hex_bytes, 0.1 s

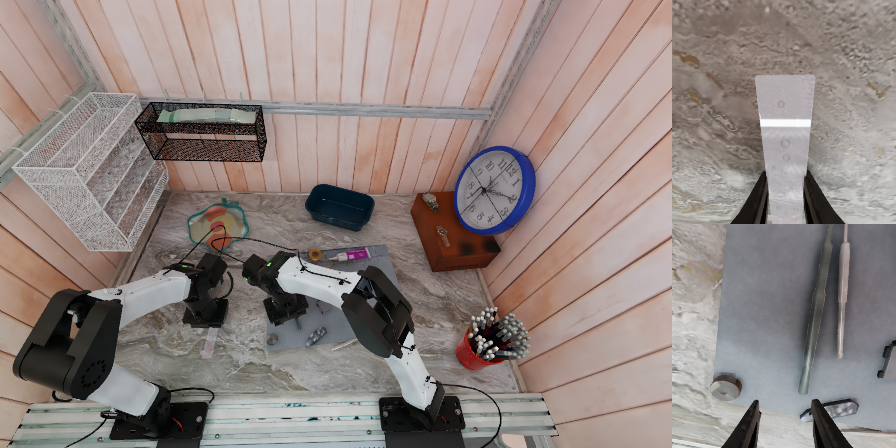R -93 801 330, 3 100 -1, 91 -2 42, 38. L -304 836 323, -1 100 -1, 100 1 2, 25. Camera 853, 3 77 64, 100 -4 0

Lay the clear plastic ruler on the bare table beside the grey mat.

8008008008008008009567F180080D8077EB7FBCA2
